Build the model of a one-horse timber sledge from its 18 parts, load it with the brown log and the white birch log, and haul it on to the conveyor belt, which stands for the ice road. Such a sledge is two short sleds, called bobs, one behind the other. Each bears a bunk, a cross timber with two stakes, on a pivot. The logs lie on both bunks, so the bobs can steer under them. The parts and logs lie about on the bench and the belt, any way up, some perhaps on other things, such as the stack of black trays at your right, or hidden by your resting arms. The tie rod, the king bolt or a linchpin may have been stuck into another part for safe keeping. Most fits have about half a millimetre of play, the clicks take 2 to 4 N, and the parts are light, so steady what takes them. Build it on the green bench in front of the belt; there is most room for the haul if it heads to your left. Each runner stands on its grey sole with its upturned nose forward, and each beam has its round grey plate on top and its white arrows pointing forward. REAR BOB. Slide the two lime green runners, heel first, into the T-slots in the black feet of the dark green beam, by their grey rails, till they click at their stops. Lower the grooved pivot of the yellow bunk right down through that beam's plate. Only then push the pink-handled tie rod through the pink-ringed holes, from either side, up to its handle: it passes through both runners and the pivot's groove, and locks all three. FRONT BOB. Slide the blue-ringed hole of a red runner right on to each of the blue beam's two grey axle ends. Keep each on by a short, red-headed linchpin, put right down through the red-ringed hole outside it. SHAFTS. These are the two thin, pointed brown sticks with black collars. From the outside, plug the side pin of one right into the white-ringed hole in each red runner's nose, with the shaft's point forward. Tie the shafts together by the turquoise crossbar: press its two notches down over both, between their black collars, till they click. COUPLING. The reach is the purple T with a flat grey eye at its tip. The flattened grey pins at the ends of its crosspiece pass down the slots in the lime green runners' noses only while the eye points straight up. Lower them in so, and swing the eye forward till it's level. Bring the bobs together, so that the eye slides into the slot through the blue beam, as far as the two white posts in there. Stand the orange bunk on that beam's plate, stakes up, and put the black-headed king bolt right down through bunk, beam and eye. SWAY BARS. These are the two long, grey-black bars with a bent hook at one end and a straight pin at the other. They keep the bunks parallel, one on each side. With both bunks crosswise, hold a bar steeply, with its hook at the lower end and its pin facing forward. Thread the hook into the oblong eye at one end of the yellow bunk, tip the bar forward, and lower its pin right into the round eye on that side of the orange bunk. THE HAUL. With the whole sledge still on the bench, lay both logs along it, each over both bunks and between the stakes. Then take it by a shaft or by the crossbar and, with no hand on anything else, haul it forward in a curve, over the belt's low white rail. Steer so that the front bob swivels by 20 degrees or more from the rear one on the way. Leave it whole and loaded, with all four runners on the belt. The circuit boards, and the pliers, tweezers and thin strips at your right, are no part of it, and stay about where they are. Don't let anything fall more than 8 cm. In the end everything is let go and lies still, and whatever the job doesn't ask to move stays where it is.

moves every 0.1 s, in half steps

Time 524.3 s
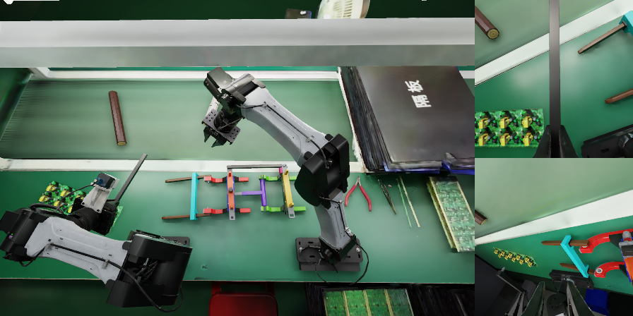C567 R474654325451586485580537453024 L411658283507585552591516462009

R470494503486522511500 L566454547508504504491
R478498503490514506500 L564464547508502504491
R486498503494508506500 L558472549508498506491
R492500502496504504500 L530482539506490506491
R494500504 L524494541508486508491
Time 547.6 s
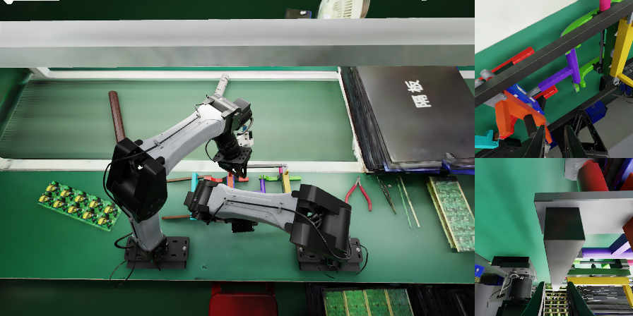C567 R513672274551586503494500600024 L501665302527586456587459473021

R472450499502500504500
R484468497
R500482494
R518492493496500490500
R520494493496500490500
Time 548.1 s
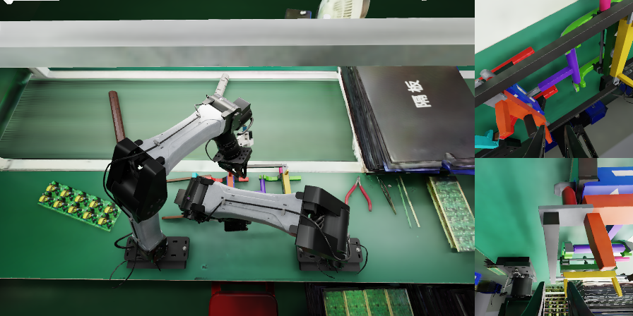C567 R508668275547588505494498600024 L501665302527586456587459473021

R518494493496500492500
R516494493496500492500
R516494493498500492500
R516494493498502492500
R516494493498500492500
R516494493496500492500
R516494493496500492500
R516494493498500492500
R516494495498500492500
R516494495498500492500
R514494495498500492500
R514494495498500492500
R527490511500504504500 L489486525508498502540
R539486526501508514500 L478472549514498505540
R544482540503512526500 L469458571522498509528
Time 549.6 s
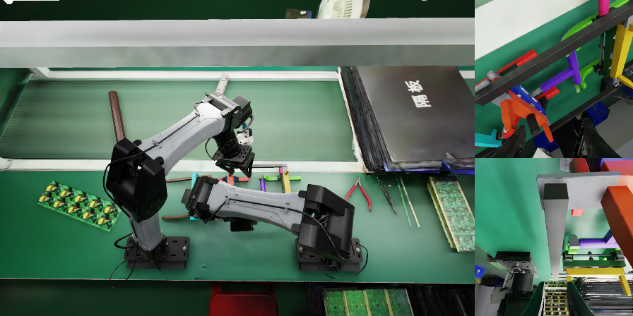C567 R513669274550586503495500600024 L501664303527587458587460472060

R516480541507510532500 L471464559516498507508
R498488544510506540500 L469480561514496509500
R490498548512504546500 L469490563514496509500
R493502556512506552500 L472488583520496509500
R471504559516506553500 L477498569514498507500
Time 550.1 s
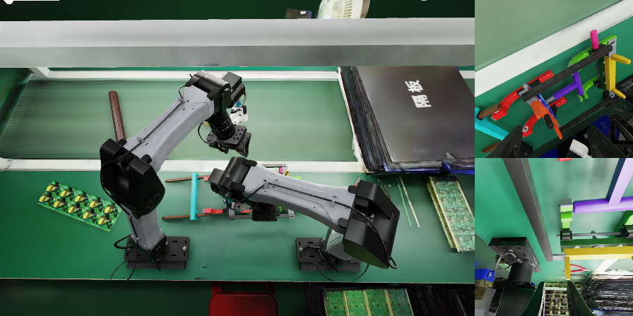C567 R528663279545589495505503600024 L497655319528593476588465469067

R461504564521504557500 L475508571512498509500
R463508570523504559500 L473514575514496509500
R471504575523508561500 L472512591518494509500
R459502574525506557500 L477512573514496507500
R457500576527504557500 L477514579516496507500
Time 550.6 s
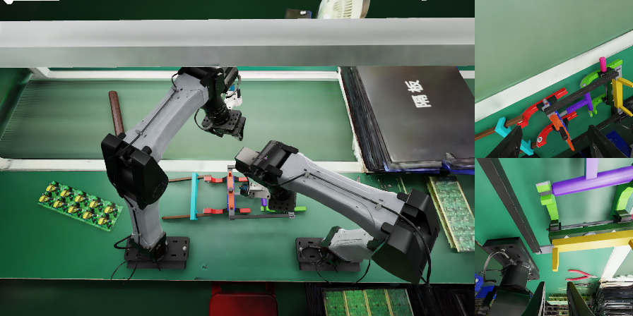C567 R535661283531595493513503599024 L493653331526596488590472468067

R464500582529504557500 L478518585518496507500
R474496589529508561500 L474518601524496507500
R478488597533510563500 L471518609526494507500
R476486601535508563500 L469516613528494507500
R479484603537506560500 L471514613528494507500
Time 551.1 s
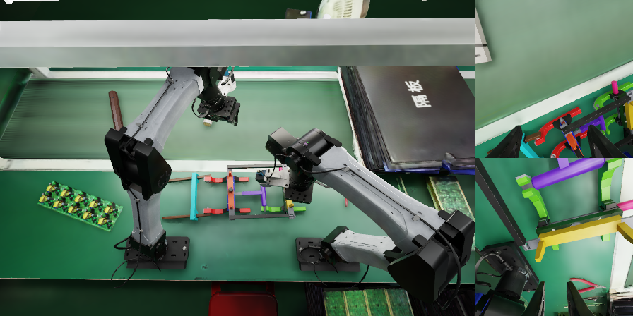C567 R543660288511599490524507597024 L489653347523597502592478468067

R481482607541506558500 L473516615528494507500
R485480611543506556500 L473516615528494507500
R489476613544506552500 L475516617530494507500
R481478605544502544500 L478516591522496507500
R485476607546502540500 L480518593524496505500
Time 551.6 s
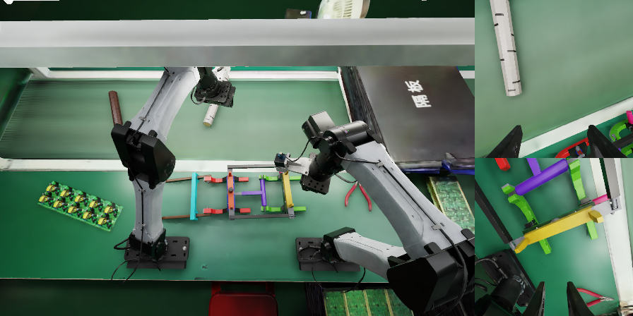C567 R549659294491599492534511593024 L485652364521596518594485469067

R493474612548506540500 L480520599526496505500
R505470620548510542500 L479522613532494503500
R501470616550506536500 L478522601528494503500
R505466620552506536500 L478532601528494503500
R514462626552508536500 L479540605528494503500
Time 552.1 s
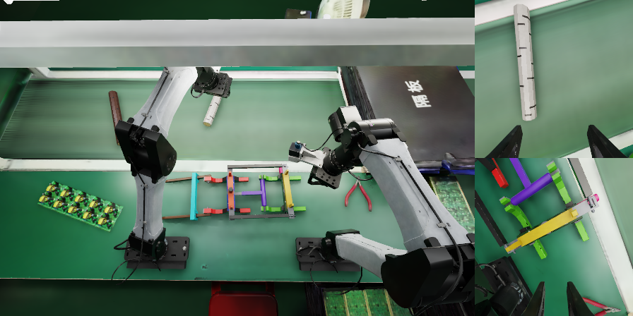C567 R553658298473596495542516589024 L482654377520593532595490470067

R524458633554512536500 L479548613530494503500
R538460638553516530500 L477570607528494505500
R548462636553516524500 L474584597524494505500
R556464636553518520500 L476588585522494505500
R541468618551510512500 L483568569518496505500
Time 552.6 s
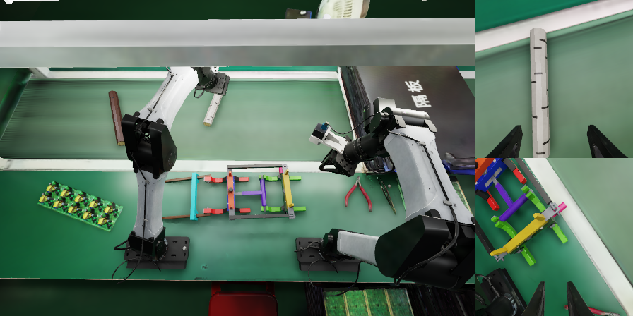C567 R562656308458591504554521581024 L479664390517589543596495472067

R525472601548502504500 L483564557512496505500
R512474590548498498500 L484558547510496504500
R512476586548498496500 L482564539506496504500
R512476586546498496500 L479568531502496504500
R514478585546498496500 L479564531502496504500
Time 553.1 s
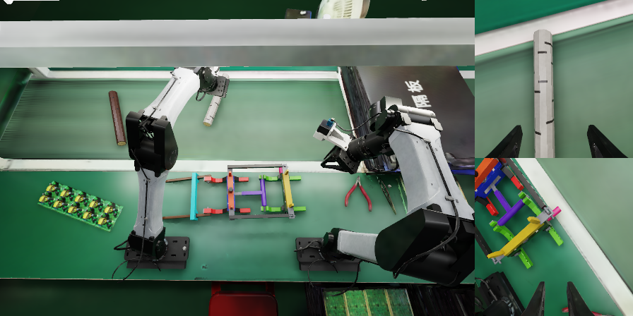C567 R563655310456589507555520581024 L479671393516588546596497473067

R514478581544498496500 L481558529
R513484571540500494500 L481554527
R513488561534500494500 L481554525
R512492552528500493500 L481554523500498506500
R512494544522500495500 L481554523500498506500
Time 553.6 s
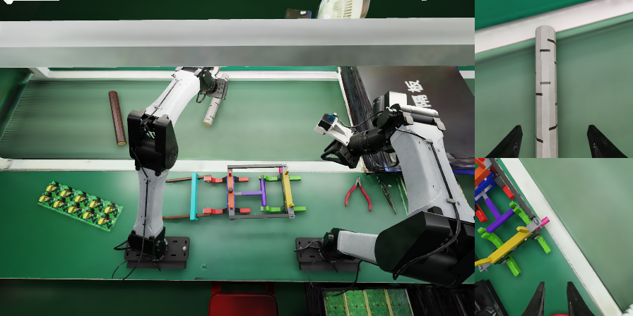C567 R563653316456588517554511584024 L478675394515588546596497473067

R510496536518500495500 L483550523
R509496528514500495500 L485540523
R505498518510500498500 L485532523
R502498510 L485530523
L485530521
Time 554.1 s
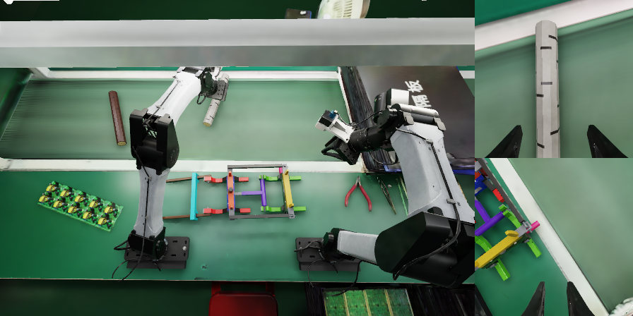C567 R564653320457587523554505584024 L477678395514588545596498474067

L487526519
L493514512
L498498508
L502490506
L504490504
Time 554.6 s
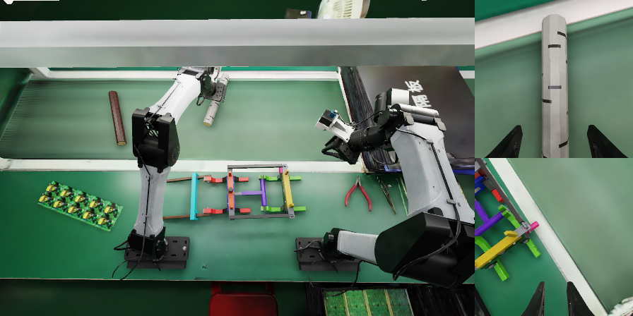C567 R564653320457587523554504584024 L475681397513588546597500474067

L504492502
L502494500
hold
hold
hold
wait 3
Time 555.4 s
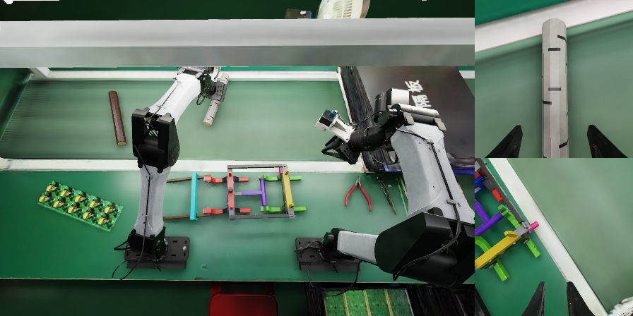C567 R564653320457587523554504584024 L475681397513588546597500474067

L504516506500500498488
L504528510502500498488
L507534514502500498493
L505546512
L502554506
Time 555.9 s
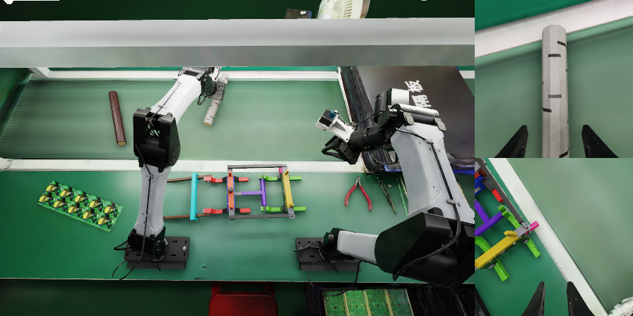C567 R564653320457587523554504584024 L476682399513586548597500474056

L502550502
L502544502494500500500
L502542502
L502536500
L502532500
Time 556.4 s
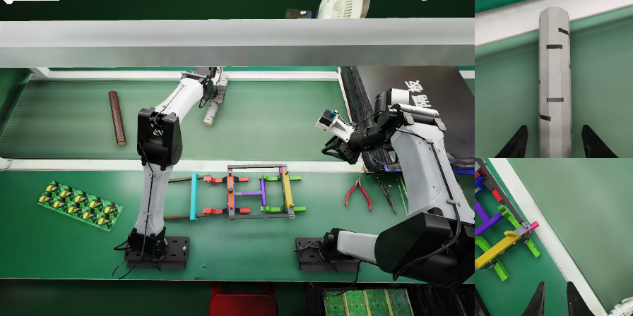C567 R564653320457587523554504584024 L476688399513588546597500474056

L502524504
L502522504
L502522502
L502520502
L502518502
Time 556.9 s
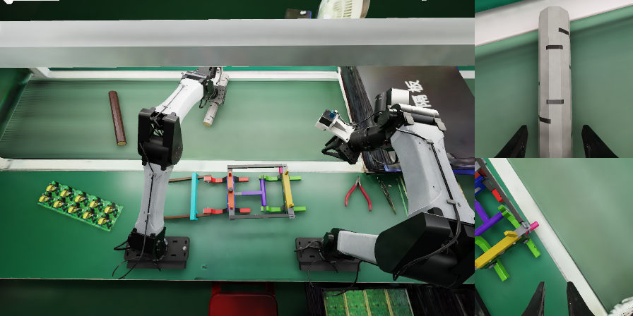C567 R564653320457587523554504584024 L476689400513587547597500474056

L502518500
L502518502
L502514502
L502508502
hold
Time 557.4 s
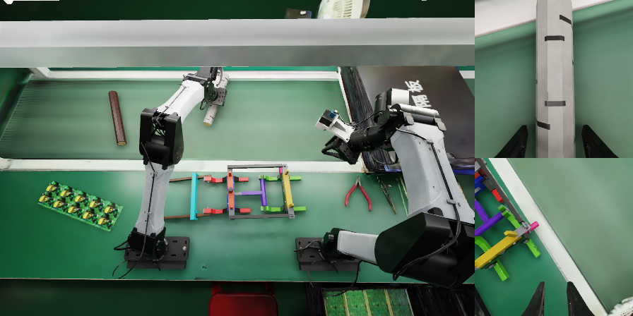C567 R564653320457587523554504584024 L476692399512588545597500474056

L500492504
L500492502
L500496500
hold
hold
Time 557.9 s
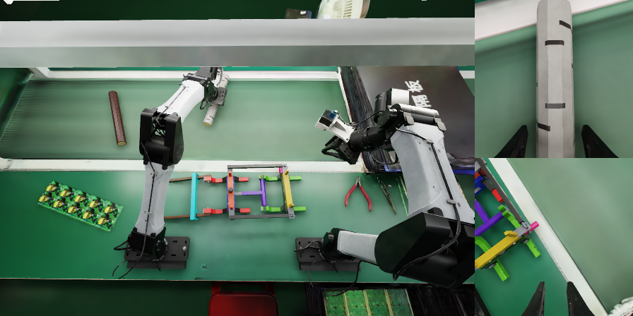C567 R564653320457587523554504584024 L476692400513588546597500474056

L500498498500500500460
L500498498500500500460
L500498498498500500462
L498498498498500500465
L498498498500500500465
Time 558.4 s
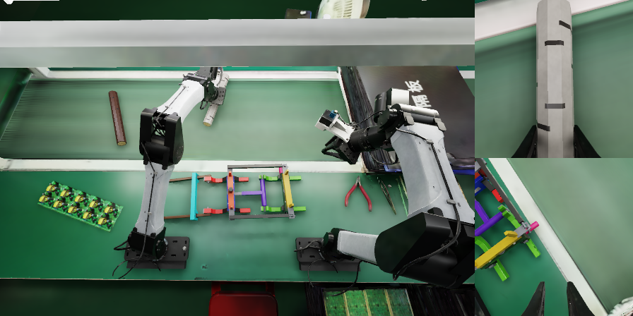C567 R564653320457587523554504584024 L476692400513588546597499474035

L500498498500500500465
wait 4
L503472486496504500490
L507444476494510502490
L516408453494516502490
L525372437496524500490
L537344430504532498490
L536368452508526496490
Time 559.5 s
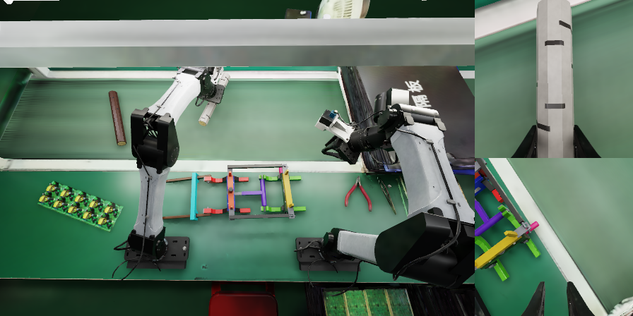C567 R564653320457587523554504584024 L477678392515590541594499467036

L546374450512530495490
L551404430508538496490
L556416401506544498490
L559426395506546498490
L560430405510544496490
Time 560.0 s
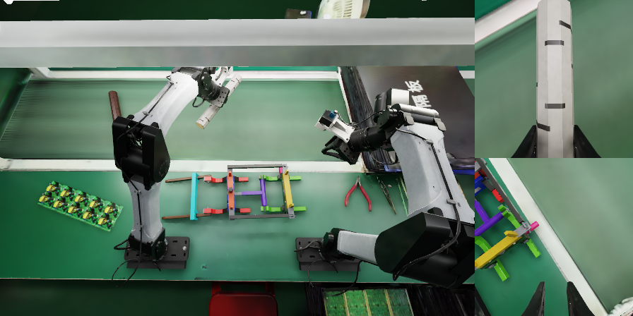C567 R564653320457587523554504584024 L485665376524589538585499448036

L556444415512542495490
L550462420510540496490
L549470424510540496490
L553470424510540494490
L544466450512530491490
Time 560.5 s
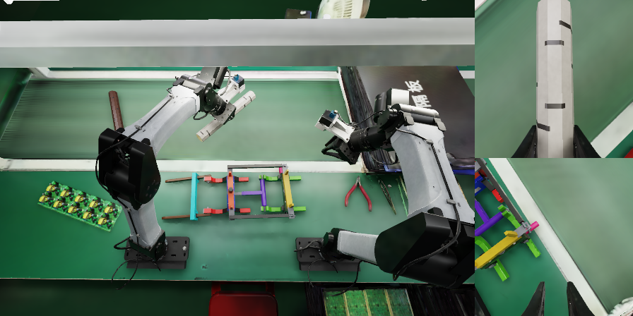C567 R564653320457587523554504584024 L491663358531590530572498430036

L544464450512530491490
L544464444512532491490
L547470426510536492490
L542468444510530492490
L544466446510530490490
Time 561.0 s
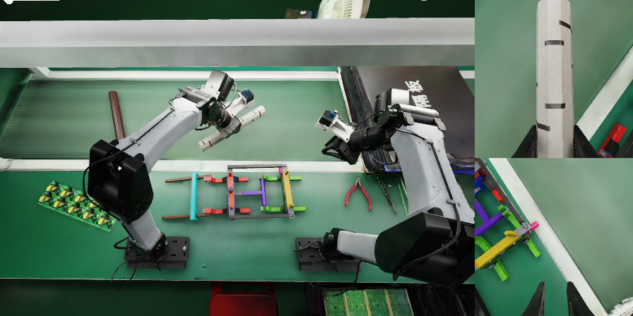C567 R564653320457587523554504584024 L497663346536590524559498419036

L543470442510530492490
L545476422506534492490
L541474438506530492490
L543470440506530490490
L541472434506530492490
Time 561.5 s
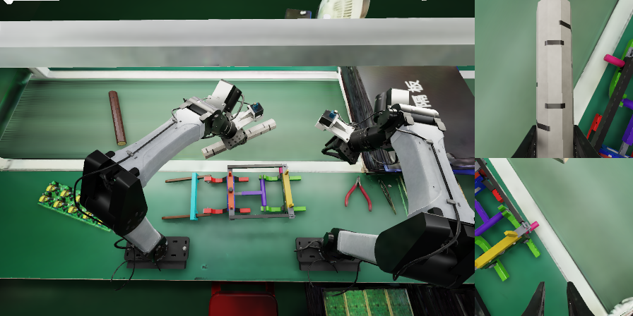C567 R564653320457587523554504584024 L502662334540590519546498411036

L542476418506534492490
L552472410506540492490
L554470410506540490490
L550472416506538490490
L550482414506538490490
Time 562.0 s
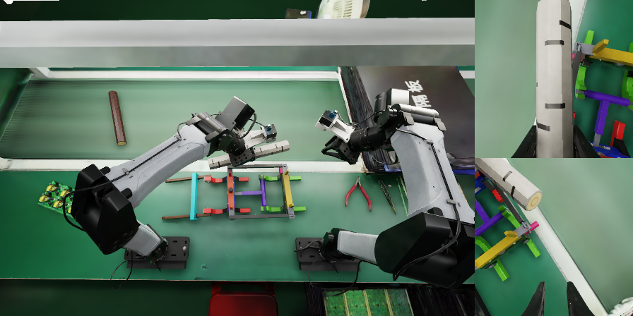C567 R564653320457587523554504584024 L510661317544589511526499403036

L552484420507536488490
L553486428507534486490
L544482452507526486490
L531490469505518488490
L521500479504512490490
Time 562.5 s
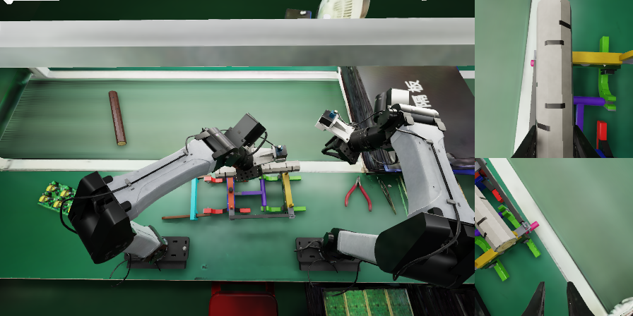C567 R564653320457587523554504584024 L515663306546589505511500401036

L515508477502510492490
L515506477500510492490
L517500481502510492490
L515498483502510492490
L513500483502508494490
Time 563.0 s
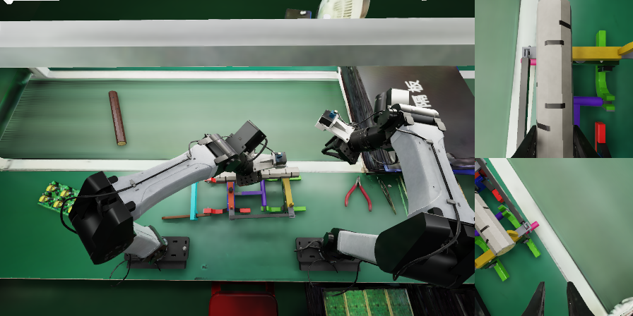C567 R564653320457587523554504584024 L515666304546589503509499400036

L511502483500508494490
L509504484500508494490
L509502486500506496490
L512494489500506494490
L516488493502506492490
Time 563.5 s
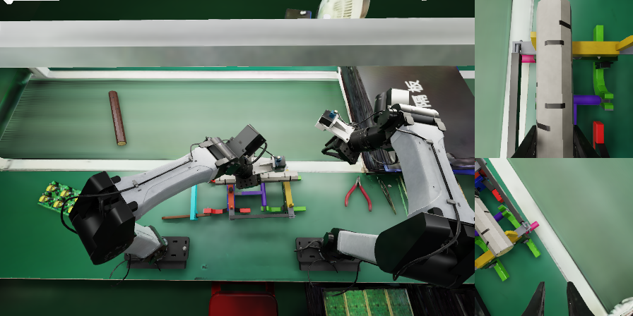C567 R564653320457587523554504584024 L515669302545589502508498400036

L516488495502506492490
L516488493502506492490
L514488493502506492490
L514488493502506494490
L510490496502504494490
L506492496
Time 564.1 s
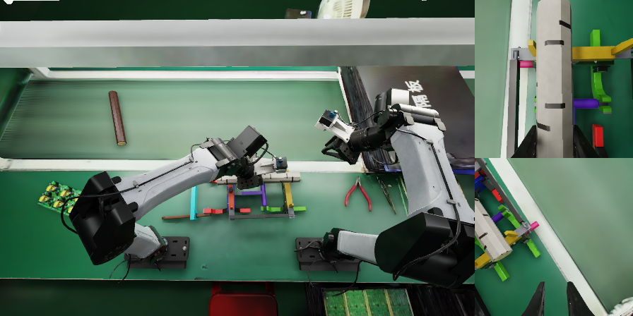C567 R564653320457587523554504584024 L517668301547588501505499400036

L502494498
L500496500
hold
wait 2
L502510502498500500490
L506518506
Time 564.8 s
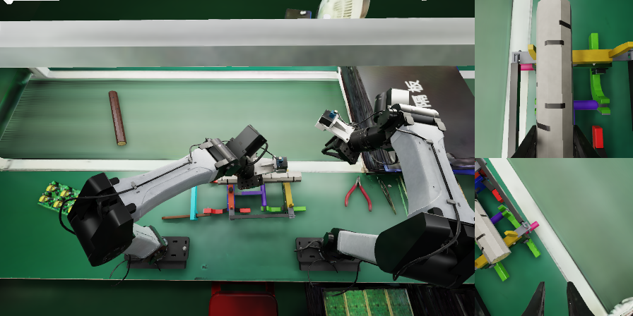C567 R564653320457587523554504584024 L517667301549587502505499400036

L506518506
L502526504
L498534502494500502490
L496538500494500504490
L498536502494500504490
